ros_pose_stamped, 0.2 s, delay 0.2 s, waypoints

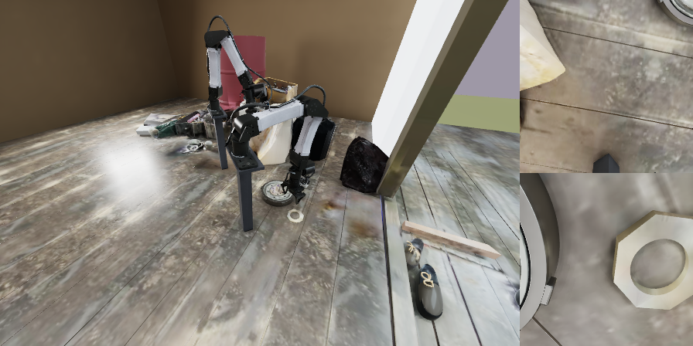R 273 -279 110, -4 0 -100, 23 -97 -1, 91. L 221 159 399, 17 -12 -98, -58 -81 0, 40. Camera -146 -899 789, 29 76 -58, 94 -35 0
right_pose: {position: {x: 0.2731, y: -0.2788, z: 0.1102}, orientation: {x: -0.993, y: -0.115, z: 0.021, w: 0.001}}
right_gripper: {position: 0.0906}
left_pose: {position: {x: 0.2211, y: 0.1590, z: 0.3993}, orientation: {x: 0.947, y: -0.303, z: 0.099, w: 0.033}}
left_gripper: {position: 0.0396}

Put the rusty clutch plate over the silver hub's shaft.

right_pose: {position: {x: 0.2842, y: -0.3203, z: 0.1102}, orientation: {x: -0.997, y: -0.078, z: 0.007, w: 0.000}}
right_gripper: {position: 0.0914}
left_pose: {position: {x: 0.2214, y: 0.1582, z: 0.4004}, orientation: {x: 0.949, y: -0.300, z: 0.097, w: 0.034}}
left_gripper: {position: 0.0405}
